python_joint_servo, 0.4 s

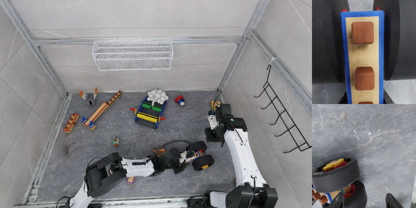R joints -7 78 73 -69 3 -10, 278 -347 180, 26 -9 -96, 3 -99 10, 52. L joints -67 126 75 14 6 6, 210 -228 37, 22 -78 -58, -97 -26 -2, 31. Camera -67 -30 912, 61 -4 -79, -5 -100 2
right.servo_j([-0.115, 1.355, 1.278, -1.211, 0.059, -0.170])
right.gripper.move(0.052)
left.servo_j([-1.170, 2.197, 1.315, 0.245, 0.103, 0.108])
left.gripper.move(0.031)

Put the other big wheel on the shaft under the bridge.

right.servo_j([-0.148, 1.269, 1.173, -1.138, -0.007, 0.001])
right.gripper.move(0.053)
left.servo_j([-1.172, 2.202, 1.313, 0.233, 0.108, 0.109])
left.gripper.move(0.000)
